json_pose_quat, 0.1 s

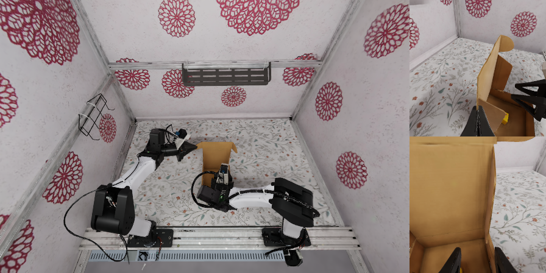R 269 -42 120, 94 -21 -28, -22 -98 1, 39. L 346 102 230, 30 -91 -28, -94 -33 5, 2. Camera -126 41 891, 63 1 -78, -1 -100 -2
{"right": {"position": [0.269, -0.042, 0.120], "rotation": [0.072, 0.794, -0.084, 0.598], "gripper": 0.039}, "left": {"position": [0.346, 0.102, 0.230], "rotation": [0.363, 0.660, -0.452, 0.478], "gripper": 0.002}}

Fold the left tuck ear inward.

{"right": {"position": [0.269, -0.049, 0.125], "rotation": [0.087, 0.776, -0.089, 0.618], "gripper": 0.040}, "left": {"rotation": [0.362, 0.660, -0.452, 0.478], "gripper": 0.000}}
